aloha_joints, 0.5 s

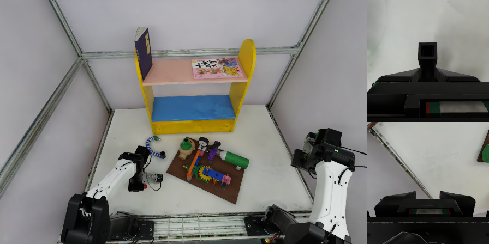R joints -31 61 69 -73 1 -3, 190 -425 220, 35 -24 -91, 49 87 -4, 42. L joints -14 75 45 -64 -9 71, 177 288 65, -2 17 -99, 100 9 0, 17. Camera -118 62 877, 65 -1 -76, -3 -100 -2
[-0.236, 1.317, 0.785, -1.113, -0.153, 1.240, 0.19, -0.541, 1.062, 1.198, -1.275, 0.019, -0.061, 0.45]

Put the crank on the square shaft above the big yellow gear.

[-0.165, 1.253, 0.984, -1.246, 0.180, 1.229, 0.03, -0.551, 1.051, 1.335, -1.375, -0.323, -0.149, 0.58]
